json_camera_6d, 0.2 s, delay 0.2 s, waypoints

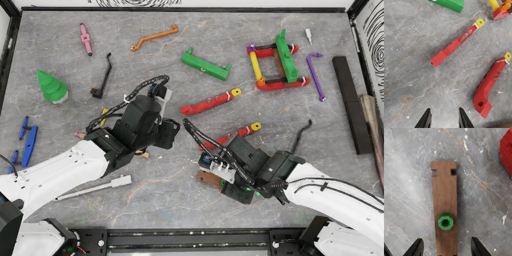R 101 138 803, -25 25 94, 38 -86 33, 51. L -52 -6 814, 48 -18 86, 87 20 -45, 29. Camera 853, 2 -36 -93
{"right": {"position": [0.101, 0.138, 0.803], "rotation": [-0.888, -0.443, -0.120, 0.385, -0.861, 0.333], "gripper": 0.051}, "left": {"position": [-0.052, -0.006, 0.814], "rotation": [0.086, -0.963, -0.257, 0.871, 0.198, -0.450], "gripper": 0.029}}

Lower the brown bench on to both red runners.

{"right": {"position": [0.092, 0.140, 0.817], "rotation": [-0.888, -0.443, -0.127, 0.382, -0.862, 0.334], "gripper": 0.052}, "left": {"position": [-0.052, -0.006, 0.814], "rotation": [0.086, -0.963, -0.257, 0.872, 0.197, -0.448], "gripper": 0.029}}
